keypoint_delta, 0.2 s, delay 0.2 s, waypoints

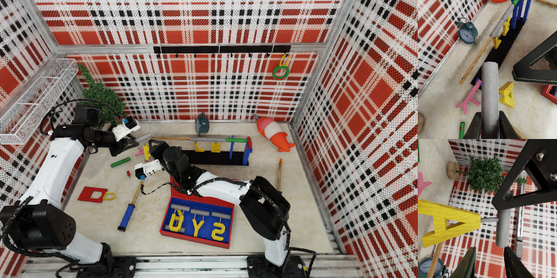R -211 615 489, -65 11 75, -18 -98 -1, 32. L -286 607 499, 57 68 46, 47 20 -86, 19. Camera 882, 0 76 65, 100 0 0

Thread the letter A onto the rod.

R504487494498498501500489500 L501501498498498505503501495
